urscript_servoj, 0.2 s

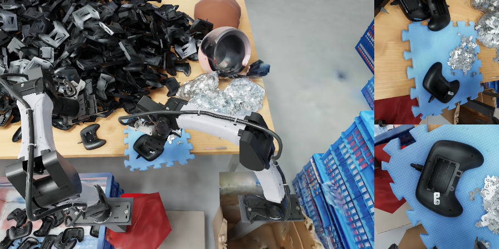R joints 62 121 109 -59 -1 -8, 225 122 132, 13 31 -94, 94 -34 2, 60. L joints 22 79 79 -75 35 10, 285 319 239, 40 -46 -79, 0 -86 50, 84. Camera -192 21 886, 55 -2 -84, -2 -100 1
servoj([1.0795, 2.1163, 1.8983, -1.0264, -0.0191, -0.1367]) # right
rq_move(88) # right
servoj([0.3760, 1.3786, 1.3729, -1.3136, 0.6177, 0.1827]) # left
rq_move(21) # left

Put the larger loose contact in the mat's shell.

halt
